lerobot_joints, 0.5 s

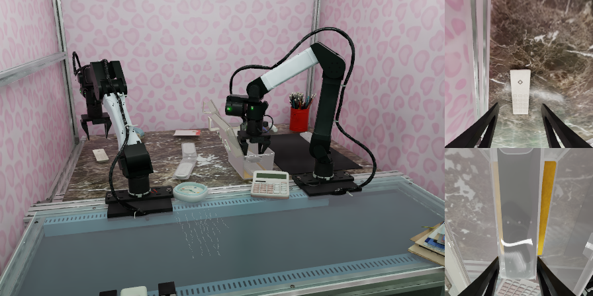R joints 60 85 53 -55 2 57, 127 -91 67, 5 2 -100, 6 -100 -2, 54. L joints 20 136 125 -75 0 7, 451 460 79, 6 1 -100, 22 -98 0, 65. Camera -1050 275 520, 92 -20 -32, -21 -98 0
{"right_j1.pos": 60.0, "right_j2.pos": 85.2, "right_j3.pos": 52.6, "right_j4.pos": -55.1, "right_j5.pos": 2.2, "right_j6.pos": 56.7, "right_grip.pos": 59, "left_j1.pos": 19.6, "left_j2.pos": 136.2, "left_j3.pos": 125.1, "left_j4.pos": -75.2, "left_j5.pos": 0.4, "left_j6.pos": 7.0, "left_grip.pos": 71}

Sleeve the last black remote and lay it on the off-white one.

{"right_j1.pos": 60.7, "right_j2.pos": 86.7, "right_j3.pos": 48.8, "right_j4.pos": -51.9, "right_j5.pos": 2.1, "right_j6.pos": 57.9, "right_grip.pos": 14, "left_j1.pos": 19.6, "left_j2.pos": 136.2, "left_j3.pos": 125.1, "left_j4.pos": -75.2, "left_j5.pos": 0.4, "left_j6.pos": 7.0, "left_grip.pos": 72}
